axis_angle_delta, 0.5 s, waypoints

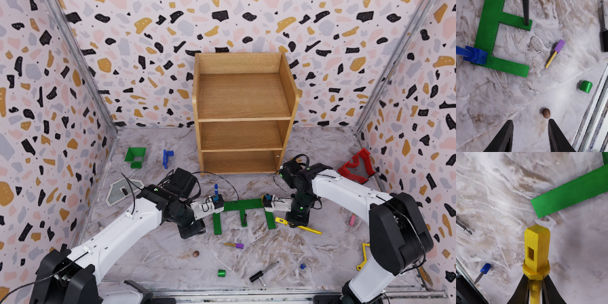R 241 -169 71, -11 5 -99, 93 -34 -12, 12. L 211 135 125, 11 -39 -91, -93 -36 4, 35. Camera -127 69 883, 64 -3 -77, -2 -100 2

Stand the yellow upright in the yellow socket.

right position: 1.1 7.1 1.6; rotation: -0.23 0.22 -0.95 45.2; gripper: 0.0
left position: -1.1 -7.5 -0.7; rotation: 0.68 -0.43 -0.59 43.9; gripper: 3.4
